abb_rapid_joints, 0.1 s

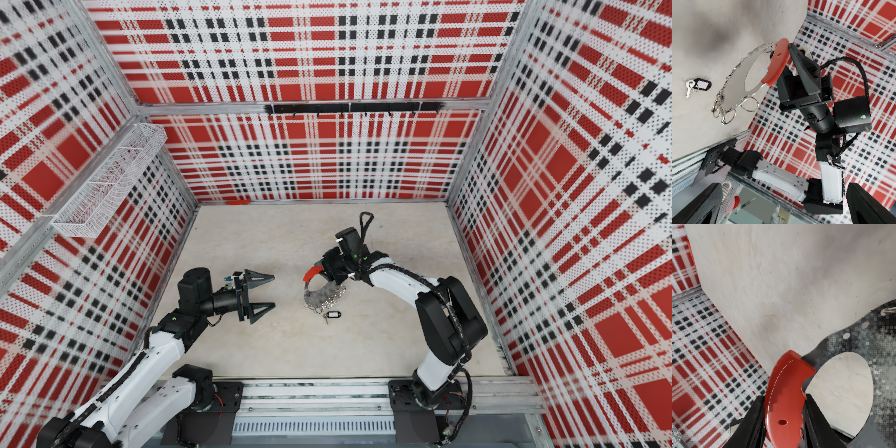R joints 32 95 61 -12 -23 89, 334 -10 130, 31 68 -66, -60 -40 -69, 28. L joints -12 48 26 -3 54 -93, 216 118 204, 34 -91 -25, 47 -7 88, 87. Camera -121 -71 894, 64 1 -77, 0 -100 -2
T_ROB_R: MoveAbsJ [32.4,95.4,61.3,-12.0,-23.5,89.1], vmax, fine, tool0;
T_ROB_R: g_MoveTo 28.1;
T_ROB_L: MoveAbsJ [-12.3,48.4,25.6,-2.7,54.0,-92.9], vmax, fine, tool0;
T_ROB_L: g_MoveTo 87.5;

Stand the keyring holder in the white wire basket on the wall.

T_ROB_R: MoveAbsJ [32.5,91.1,58.4,-3.2,-26.7,90.0], vmax, fine, tool0;
T_ROB_R: g_MoveTo 8.8;
T_ROB_L: g_MoveTo 88.5;
